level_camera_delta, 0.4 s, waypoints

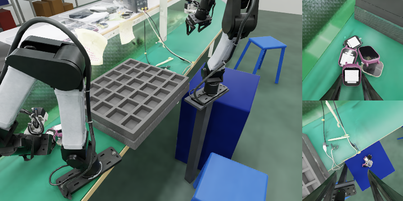R 215 364 1016, -17 91 37, 87 -5 50, 67. L -363 554 454, 2 77 64, 100 0 -2, 41. Camera 581, 0 62 78, 100 0 0

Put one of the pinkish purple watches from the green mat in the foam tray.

R593592507493528482499 L515444507492508496494
